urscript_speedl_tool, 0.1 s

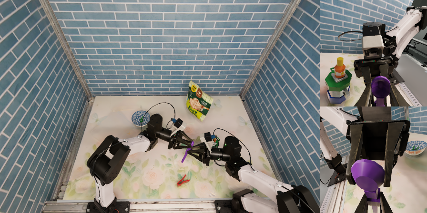R 151 737 331, -97 14 19, 23 31 92, 17. L 144 692 345, 92 1 -38, -37 -26 -89, 28. Camera 916, 1 77 63, 100 -1 0

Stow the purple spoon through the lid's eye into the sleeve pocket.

speedl(in_tool([0.018, -0.008, -0.001, 0.00, 0.00, 0.00]), a=5) # right
rq_move(246) # right
speedl(in_tool([-0.035, -0.003, 0.004, -0.03, -0.04, -0.14]), a=5) # left
rq_move(205) # left
